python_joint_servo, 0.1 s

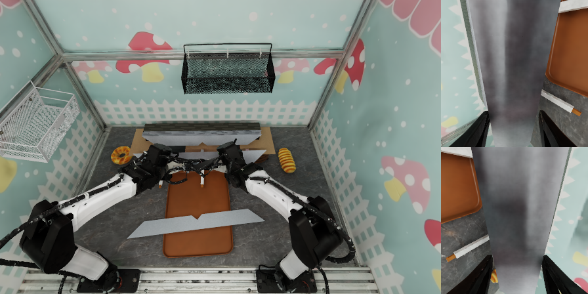R joints 32 91 65 -17 23 -70, 404 -124 170, 77 2 -64, 64 3 77, 59. L joints -32 88 62 -17 -24 68, 396 142 167, 77 2 -64, -64 -3 -77, 59. Camera -119 -75 894, 63 0 -78, 0 -100 0
right.servo_j([0.564, 1.580, 1.132, -0.298, 0.410, -1.216])
right.gripper.move(0.059)
left.servo_j([-0.565, 1.541, 1.081, -0.301, -0.422, 1.187])
left.gripper.move(0.059)

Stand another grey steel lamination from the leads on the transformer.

right.servo_j([0.544, 1.612, 1.055, 0.099, 0.485, -1.341])
right.gripper.move(0.055)
left.servo_j([-0.544, 1.578, 1.011, 0.110, -0.493, 1.352])
left.gripper.move(0.055)
